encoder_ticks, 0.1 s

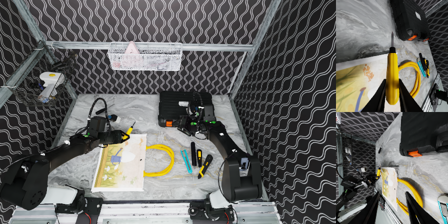R joints 8 86 60 -23 -45 33, 352 -130 177, 34 77 -54, 4 -58 -81, 51. L joints -15 79 39 -6 28 -23, 317 137 110, 47 -60 -64, -22 -79 58, 21. Camera -133 -84 893, 63 0 -78, 4 -100 3
2144,3031,2730,1781,1532,2428,51,1882,2946,2491,1979,2367,1782,21

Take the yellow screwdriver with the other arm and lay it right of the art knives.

2175,3098,2752,1810,1401,2483,50,1712,2929,2488,2147,2207,1456,11
